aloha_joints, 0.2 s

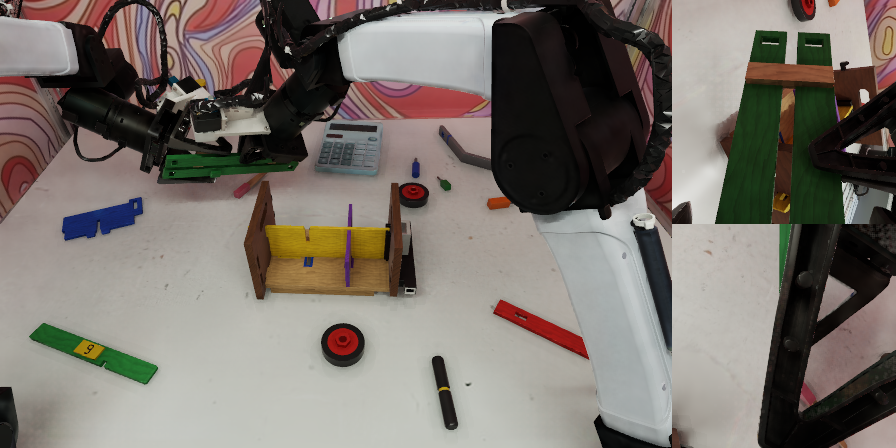R joints 39 126 113 -37 -22 -71, 405 106 142, 21 65 -73, 83 28 49, 6. L joints -1 121 97 -67 59 19, 398 154 136, -2 -86 -51, -33 -48 82, 83. Camera -127 -34 495, 74 2 -68, 0 -100 -3
[-0.021, 2.105, 1.698, -1.166, 1.026, 0.334, 0.87, 0.684, 2.208, 1.968, -0.646, -0.388, -1.231, 0.06]

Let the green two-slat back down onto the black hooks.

[0.001, 2.112, 1.734, -1.230, 1.027, 0.381, 0.88, 0.682, 2.201, 1.964, -0.643, -0.401, -1.243, 0.00]
